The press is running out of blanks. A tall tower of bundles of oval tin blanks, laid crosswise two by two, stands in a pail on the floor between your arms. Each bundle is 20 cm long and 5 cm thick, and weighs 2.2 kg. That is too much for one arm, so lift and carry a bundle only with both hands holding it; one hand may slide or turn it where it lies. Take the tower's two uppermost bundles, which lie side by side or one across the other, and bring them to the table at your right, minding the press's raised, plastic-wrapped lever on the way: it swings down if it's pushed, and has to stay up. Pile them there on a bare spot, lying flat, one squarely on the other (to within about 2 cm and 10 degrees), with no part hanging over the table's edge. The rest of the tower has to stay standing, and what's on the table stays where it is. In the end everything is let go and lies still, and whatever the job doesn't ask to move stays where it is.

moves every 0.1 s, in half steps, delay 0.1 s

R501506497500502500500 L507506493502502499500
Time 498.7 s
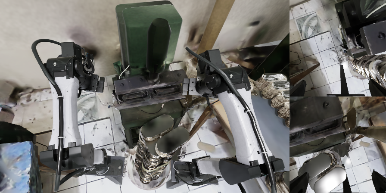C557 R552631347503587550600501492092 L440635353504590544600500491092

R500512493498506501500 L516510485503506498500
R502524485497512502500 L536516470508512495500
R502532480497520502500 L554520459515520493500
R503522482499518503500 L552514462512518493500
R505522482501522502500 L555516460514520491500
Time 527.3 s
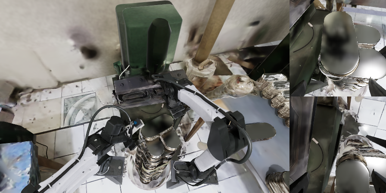C557 R538680351517597518545509411091 L493690322571561536546499411091

R515540467482498490500
R510522482490500495500
R506512491 L501496502
R504506495 L501496502
R503504498 L501496502
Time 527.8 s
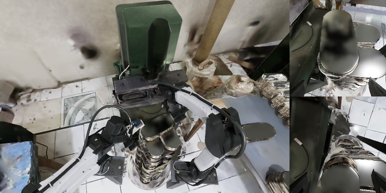C557 R539685347521597511546500411091 L493690322571561535545499411091

L501496502
L499496503
L499496503
L501496502
L501496502
L501496502
L501496502
hold
hold
L501496502
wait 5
R498510501 L503508501
R497520502500498500500 L506514501
R495544503500496500500 L511540498497496502500
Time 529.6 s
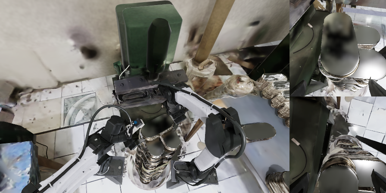C557 R540688346521597510546499411091 L495688324573557537545501411091

R493562507500494500500 L511568495493492504500
R489566502500492500500 L512590493488490507500
R483562496499492498500 L508594495486486509500
R485534495500492500500 L498574494488488510500
R479518492 L498562497490488506500
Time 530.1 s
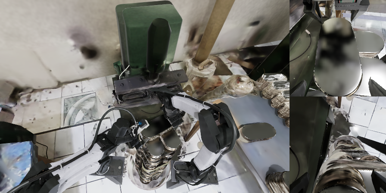C557 R538700346521597510549498413091 L501695326574555539546500411091

R474508493 L505544504497492499500
R472506494 L504546500494494502500
R474506493 L500552493490494504500
R477506493 L499542491492496503500
R478506495 L496540490492496503500
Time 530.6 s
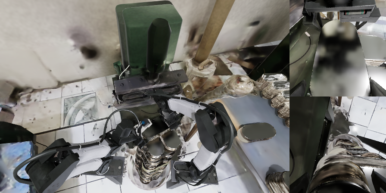C557 R535701344521597510550498414091 L506697329576551541547500412091

R481504496 L495538489495496503500
R482504497 L495534489495496503500
R482502497 L494536490493496504500
R481504496 L494534490495496503500
R485502498 L490532488495496503500
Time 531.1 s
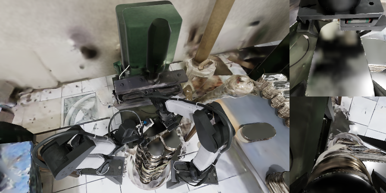C557 R532702342521597510550498413091 L509699331578547542547500412091

R488502500 L483530485493496507500
R491500501 L480528484493496507500
R492500503 L482526483493496507500
R492500503 L483522485494496506500
R492500503 L483522485494496506500
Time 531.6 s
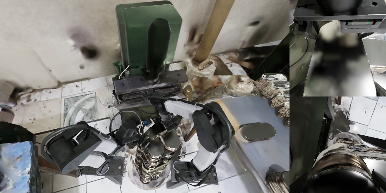C557 R532702342521597511550499413091 L508700330577549541548499412091

R494500502 L486518490495498503500
R496500500 L491510494
L495504496
hold
hold
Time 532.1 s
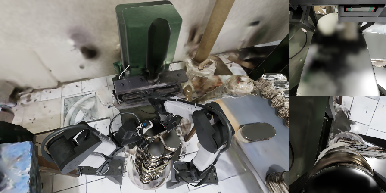C557 R531702343521597511550499413091 L507703329576551541549498413091

hold
hold
R500500500500500500460 L500500500500500500460
R500500500500500500460 L500500500500500500460
R498500501500500500468 L500500500500500500468
R498500501500500500468 L501500502500500500468
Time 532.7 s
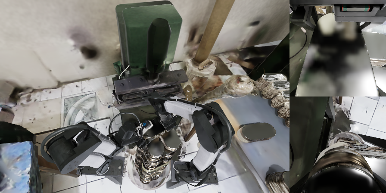C557 R531702342521597511550499413083 L507703329576551541548498413083

R498500501500500500468 L500500500500500500468
R498490501 L500490500
R498480501 L500480500
R499458503 L502458503
R503436508 L507436507
R505428516 L513428513507500493490
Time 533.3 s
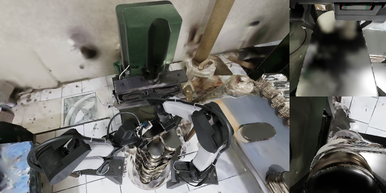C557 R529701339520598505549495413083 L505701325574556536548494412083

R508422528513498499490 L518426522514498491490
R510428539518496498490 L519434530519498493490
R511432540519498497490 L519440533521496492490
R511436540519498497490 L520444535521496492490
R511436540521498499490 L519444533522496493490
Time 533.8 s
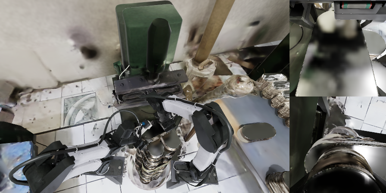C557 R529700338520598503549493413083 L504699324574557535548491413083

R511438540521498499490 L519446533522498493490
R511438540521498499490 L518446536522498493490
R509444537521498499490 L516450533520498494490
R508456528517500501490 L513460525518500495490
R503472517511500502490 L510472515512500497490
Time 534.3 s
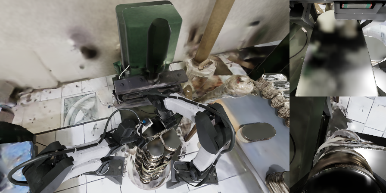C557 R530694342521597510551498414083 L506695328575553540549496413083

R500486507 L506486506505502497490
R497496502 L504492502
L504494500
L505494497
R508498495501506502490 L513494494501506497490
R519498488501510502490 L521494492501510497490
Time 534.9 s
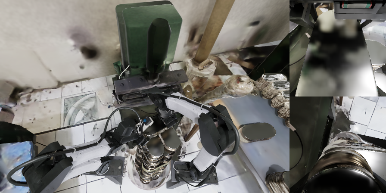C557 R530692343521597512551500414083 L506693329575552541549498413083

R541498472500520500490 L539494487499520498490
R563504453498528501490 L554498477497528499490
R556512450496526500490 L548504474496526500490
R557516445493528500490 L550508471493528500490
R559518444494530502490 L552510470491530501490
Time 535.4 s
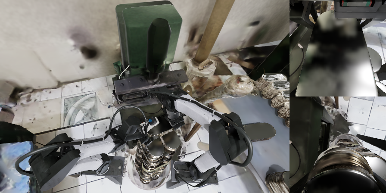C557 R542689338522597511538502407083 L516691328581550532536501407083

R569518437494534502490 L561508466492534503490
R546518449493526500490 L543510470492526503490
R544520451493526500490 L543510470491526501490
R549522447494528502490 L547514470490528504490
R564522436494534502490 L559512465490534504490
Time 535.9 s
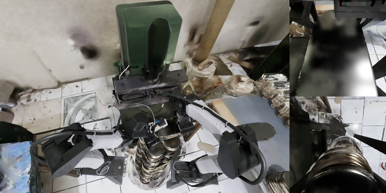C557 R555687330523597508520503402083 L528689324585550517518502402083

R567520434493536500490 L565510464490536504490
R565522435491534501490 L565512464489534502490
R562524437491532501490 L562514463488532503490
R562524437491530501490 L564514462489530505490
R563526439490530504490 L565514464489530505490
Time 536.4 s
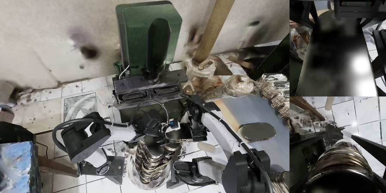C557 R571686319525597504497505400083 L543688320587549498496503400083

R561526443490528504490 L565516464487528506490
R563528446490524504490 L566516465487526506490
R562526449489524505490 L567516467487524506490
R558526454489520505490 L563516469487522506490
R562526463489516505490 L565514475487516506490
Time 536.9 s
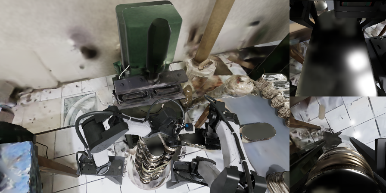C557 R586686309525597498479504402083 L559688315585549482477503403083

R566526473492512505490 L569512482488514507490
R562526482492510505490 L565512487490510506490
R565522494491504508490 L567506493488506507490
R570518505491500508490 L572500497490500506490
R573508515494496506490 L573492503490498504490
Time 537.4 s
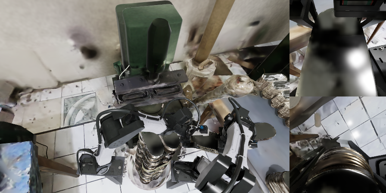C557 R599687305524597494471501404083 L573689313582552474470500405083

R578500526498490504490 L576486511494492502490
R579498531499488506490 L578482515494488502490
R575502533497486507490 L573484515494486502490
R575500540499482506490 L573482518494482502490
R576500544500478507490 L571480519495478503490
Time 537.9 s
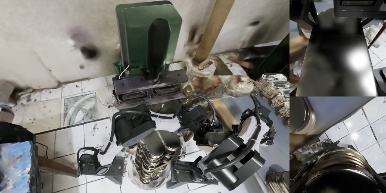C557 R617683309525597494476500403083 L590685316583551477474499403083

R575498547500478507490 L572480521495478503490
R575500552502474506490 L573482522497474502490
R576504553500472504490 L575484521497472502490
R574508553500470504490 L574488519497470502490
R575512554500466504490 L576492518497466502490
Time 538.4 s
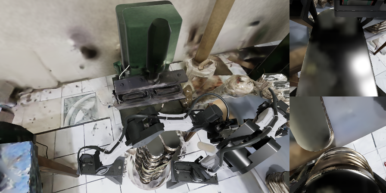C557 R631680315525597496487499401083 L604682318585552487486498401083

R576514556502464506490 L579494516497464499490
R574516557502464506490 L576496516497464499490
R571526557502462506490 L575506517500462500490
R570534558502462506490 L575514517500462500490
R554548548503470505490 L561530514500470500490
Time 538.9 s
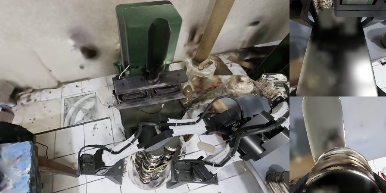C557 R649681323524597500507499400083 L622683321585552504506498400083

R539560539503476505490 L546542513500476500490
R519564530502484506490 L526544512501484502490
R510560527502488506490 L516540511500488500490
R502548525503490505490 L509534511502490499490
R500542522502492503490 L505534508502492499490
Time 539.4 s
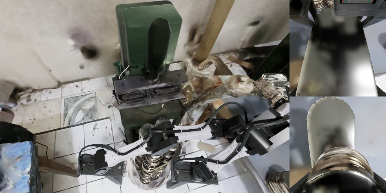C557 R654688325524597502513499401083 L627691321585552509511498401083

R495540518502492503490 L500542507501492502490
R491542515502492506490 L496550505500494504490
R487544513500494507490 L493556504500494507490
R484542512500494507490 L490556504498494508490
R484542512501494509490 L489560502498494508490
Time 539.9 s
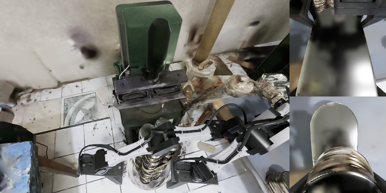C557 R656689326526597503514500401083 L628692322587548510512499401083

R483542511499494510490 L489566502498494511490
R483540511499494510490 L487568501498494511490
R483540511499494510490 L487572501498494511490
R483534511500494507490 L487572501498494511490
R485524510500496507490 L487562501498494511490
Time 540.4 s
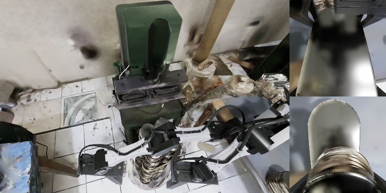C557 R656692326525597503514499401083 L628695322587548510513499401083

R487518506502496506490 L488558500498496511490
R487516506500496504490 L488558500498496511490
R487516506500496504490 L489556502498496511490
R486516504500496504490 L489556502498496511490
R486516504500498504490 L488556500498496511490
R486516504500498507490 L488556500496496509490
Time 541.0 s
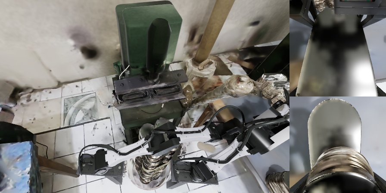C557 R656692326525597504515500401083 L628695322587548511513499401083

R488516503500498507490 L488556500496496509490
R488516503500498507490 L487558501498496511490
R488500503499498506490 L487552501498496511514
R489482502499498506490 L488548503496496509509
R492478503 L489538502496496509508
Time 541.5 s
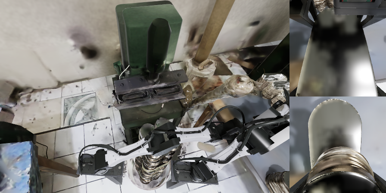C557 R654692326523597503517499401083 L629693323588545513514501401091

R498472504 L481544496492498517500
R516468506 L478538495489498516500
R526466507504504495490 L477534493489498516500
R541464512504504495490 L470528490489498516500
R555462515506504494490 L463524490490498514500
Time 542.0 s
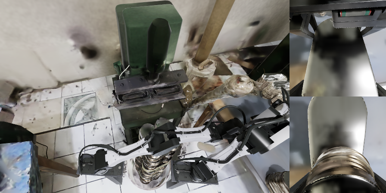C557 R652693326517598501518498402083 L628692323588546513514502401091

R570458517506504491490 L458520489490498514500
R581454520508506486490 L455522488488498515500
R592448522510508482490 L452526488488498515500
R604444522512512478490 L451530486488498515500
R606444518511514476490 L448530485487498517500
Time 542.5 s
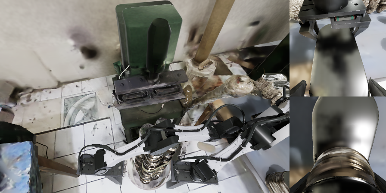C557 R656694329511599500523497403083 L624687322589544514514503401091

R604444510510516475490 L448532485487500517500
R595444504510516475490 L454534487486500516500
R588444501508516476490 L457536485486500516500
R586444498507516474490 L459544484486500516500
R586442498507516474490 L460546485486500516500
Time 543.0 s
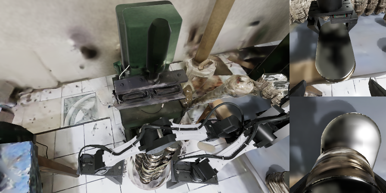C557 R662694332510600501524499403083 L620682321588544514514503401091

R585442496507516474490 L460546485487500517500
R581442494507518474490 L463546486487500517500
R580442492507518474490 L463544486486500516500
R578442493507518474490 L463546486486500516500
R576442492507516474490 L465550486486500516500
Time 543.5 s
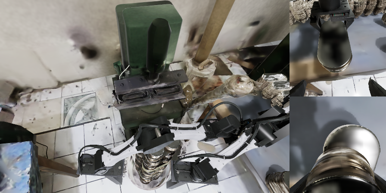C557 R665694333510599501524499403083 L618680321588545514514503401091

R572442490507516474490 L469552489486500516500
R569442489508516471490 L471554488486500516500
R569442489508516471490 L474556488486500519500
R569442489507516474490 L474556488486500519500
R569442489509516473490 L474554488486500516500
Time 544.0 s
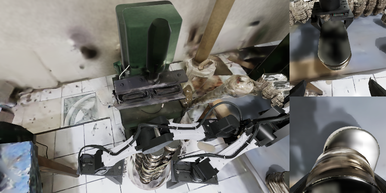C557 R665694333509600501524499403083 L617681321588546514514503401091

R569442489508516471490 L479544490487500513500
R569442489508516471490 L486534492489500509500
R569442489509516473490 L492516495493500504500
R569442489509516473490 L495510496
R569442489508516471490 L496506498
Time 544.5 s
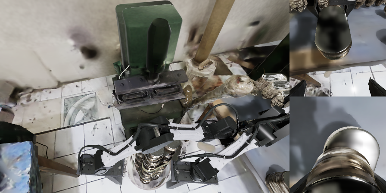C557 R665694333509600501524499403083 L614687319585551513515499401091

R569442489508516471490
R569442489509516473490
R569442489509516473490
R569442489508516471490 L501496502
R569442489508516471490
R569442489508516471490
R569442489508516471490
R569442489508516471490
R569434489509516473490
R569424489508516471490
R569418489508516471490
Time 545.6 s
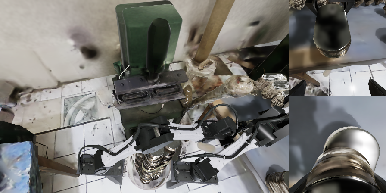C557 R665694333509600501524499403083 L613687319585552512515499401091

R570414491508516471490
R569414489510516470490
R567414490510516470490
R567418490510516470490
R567420490511516469490
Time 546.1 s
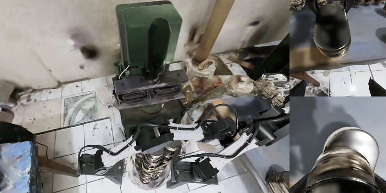C557 R665694333508600500524498403083 L613687319585552512515499401091

R567426490511516469490
R567434490511516469490
R566434489511516469490
R565440490510516470490
R565448490510516470490
R565452490510516470490
R565452490510516470490
R565458490510516470490
R564464488508516471490
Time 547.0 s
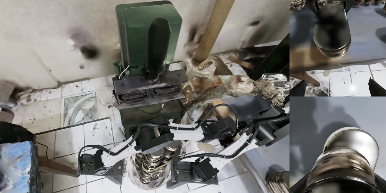C557 R665694333509600501524498403083 L613687319585552512515499401091

R564464488509516473490
R564464488509516473490
R564464488507516474490
R564464488507516474490
R564464488507516474490
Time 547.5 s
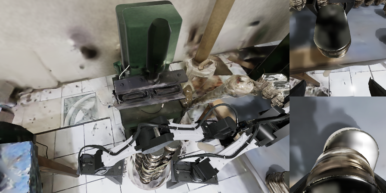C557 R666694333510599501524499403083 L614687319585551512515499401091

R564464488507516474490
R564464488507516474490
R564464488507516474490
R545458493507516474490
R530454495507516474490
R521450496507516477490
R523450495506516480490
R525450494505518482490
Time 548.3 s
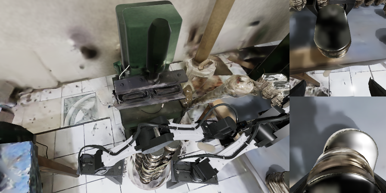C557 R665694333514599502523499403083 L614687319585551512515499401091

R527450495505516482490
R526452496505516482490
R527454495505516482490
R529454493506516484490
R536456494506516484490
R542456492506516484490
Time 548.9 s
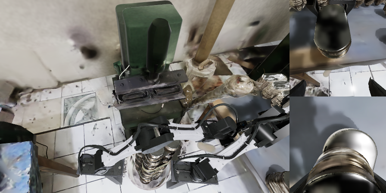C557 R665694333514599502523499403083 L614687319585551512515499401091

R543456494506516484490
R549456495506514484490
R553458495506514484490
R558458494506514484490
R562460494506514484490
R566462492507514481490
R564462493507514481490
R564462493507514481490
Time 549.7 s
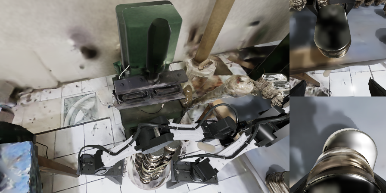C557 R666694333513599501523498403083 L614687319585551512515499401091

R564462493509514480490
R564462493508514479490
R564462493508514479490
R563462491508514479490
R563462491508514479490
R563462491508514479490
R568448492508514479490
R574436493508514479490
R582426495508514479490
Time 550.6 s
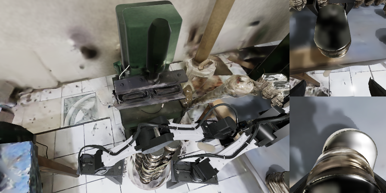C557 R666694333511599500523498403083 L614687319585551512515499401091

R583418497511514476490
R575416495510512475490
R571416493511512472490
R560420490509512473490
R550428490508510476490
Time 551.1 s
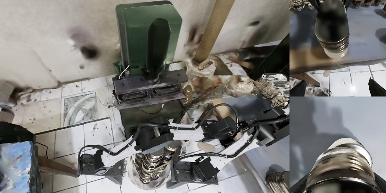C557 R671692334512599501521498402083 L614687319585551512515499401091

R547432492508510476490
R546434490509510477490
R541438490508510479490
R539440490508510479490
R535444487508510479490
R532450487508510479490
R529448486508510479490
R525444487506510480490
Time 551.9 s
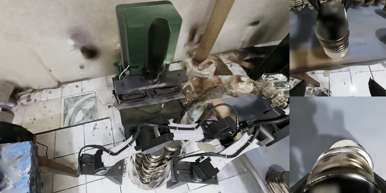C557 R672694334513599502520499402083 L614687319585551512515499401091

R525444487506510480490
R525444487505510482490
R525444487504508483490
R525444487504508483490
R525444487504508483490
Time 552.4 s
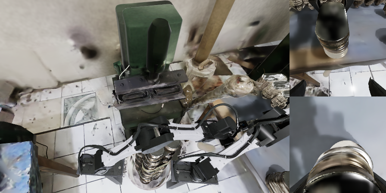C557 R672694334515599502520499402083 L614687319585551512515499401091

R525444487505510485490
R525446487505508485490
R524446489505508485490
R522448491505506485490
R521450496505502485490
R517454501504500488490
R512462504504498491490
